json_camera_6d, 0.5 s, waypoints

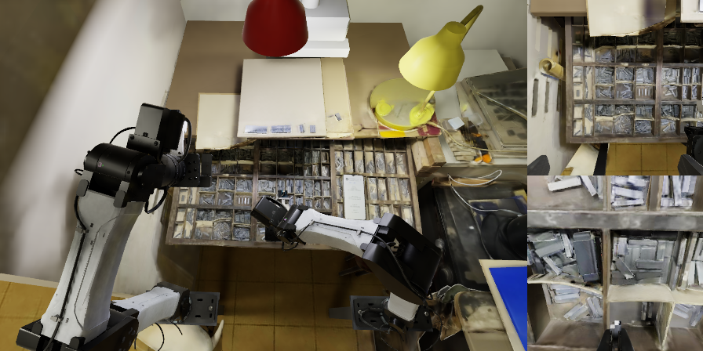R 50 175 862, -7 24 97, 100 4 6, 6. L -172 -13 608, 3 -3 100, 100 2 -3, 95. Camera 865, -1 -45 -89
{"right": {"position": [0.050, 0.175, 0.862], "rotation": [0.024, -0.971, 0.239, 0.998, 0.039, 0.058], "gripper": 0.006}, "left": {"position": [-0.172, -0.013, 0.608], "rotation": [0.015, -0.999, -0.030, 0.999, 0.016, -0.030], "gripper": 0.095}}

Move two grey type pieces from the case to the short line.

{"right": {"position": [0.104, 0.034, 0.713], "rotation": [0.001, -1.000, 0.022, 0.981, 0.005, 0.196], "gripper": 0.002}, "left": {"position": [-0.173, -0.013, 0.608], "rotation": [0.015, -0.999, -0.029, 0.999, 0.016, -0.029], "gripper": 0.095}}
